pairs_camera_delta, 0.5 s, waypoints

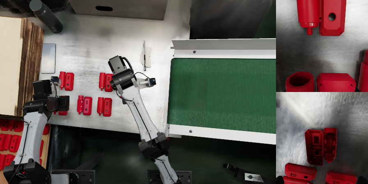R -38 -15 971, 5 10 99, 17 98 -10, 93. L -365 43 1022, -3 -5 100, 100 4 3, 70. Camera 1083, -1 -12 -99

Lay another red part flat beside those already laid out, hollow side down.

R: position x=+4 y=+3 z=+61 rotation rx=-0.3 ry=+0.0 rz=-0.4 grip=-4 | L: position x=+0 y=+3 z=+44 rotation rx=+0.0 ry=+0.2 rz=+0.1 grip=-11
